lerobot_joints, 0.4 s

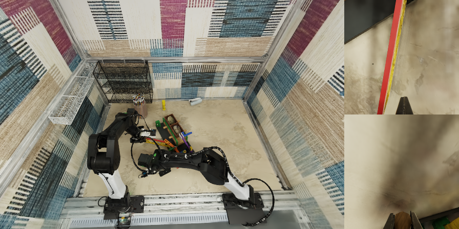R joints 72 133 106 -63 21 -41, 194 102 27, 33 -11 -94, 87 41 26, 19. L joints -5 105 76 -60 20 91, 330 223 83, -2 -34 -94, -100 9 -1, 0. Camera -111 61 889, 62 -2 -78, -3 -100 0
{"right_j1.pos": 72.4, "right_j2.pos": 132.9, "right_j3.pos": 106.0, "right_j4.pos": -62.5, "right_j5.pos": 20.9, "right_j6.pos": -41.4, "right_grip.pos": 20, "left_j1.pos": -4.5, "left_j2.pos": 104.6, "left_j3.pos": 76.1, "left_j4.pos": -60.4, "left_j5.pos": 20.4, "left_j6.pos": 90.8, "left_grip.pos": 0}

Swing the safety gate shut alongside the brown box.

{"right_j1.pos": 72.4, "right_j2.pos": 132.9, "right_j3.pos": 106.0, "right_j4.pos": -62.5, "right_j5.pos": 20.9, "right_j6.pos": -41.4, "right_grip.pos": 17, "left_j1.pos": -4.7, "left_j2.pos": 105.8, "left_j3.pos": 75.8, "left_j4.pos": -59.4, "left_j5.pos": 20.4, "left_j6.pos": 90.6, "left_grip.pos": 0}
